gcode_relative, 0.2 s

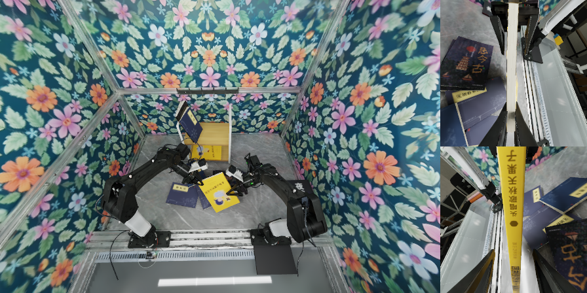R 189 -99 168, -18 87 -46, 88 -6 -47, 61. L 216 43 193, -34 -74 -58, -90 6 44, 11. Camera -120 -48 891, 64 -1 -77, -2 -100 0

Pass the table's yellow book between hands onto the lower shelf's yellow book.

T1 G91 G1 X-1.0 Y1.6 Z-0.9 A-0.3 B0.1 C0.1 S20.3
T2 G91 G1 X0.0 Y0.0 Z0.0 A0.0 B0.0 C0.0 S0.0
